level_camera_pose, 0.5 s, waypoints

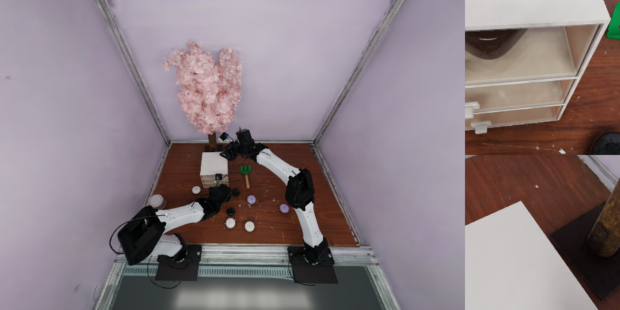R -54 664 585, -73 55 41, 48 -1 87, 47. L -64 775 411, 11 59 80, 99 -6 -9, 62. Camera 876, -1 77 64, 100 1 0
R487666396427555541548499587047 L484694353511559580599494491062

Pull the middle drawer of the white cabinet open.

R481676399428557539547500588046 L473697360497558581600500504062
